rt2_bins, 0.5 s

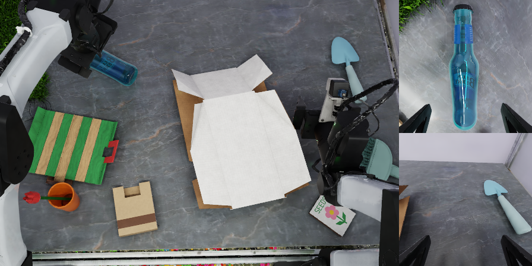R 376 -327 69, 91 -7 -41, -5 -100 6, 93. L 487 185 93, 31 2 -95, 84 -48 26, 89. Camera 0 -2 850, 36 -6 -93, -2 -100 5

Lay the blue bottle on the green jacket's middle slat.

0 128 128 128 128 128 128 0 135 130 91 129 131 131 14
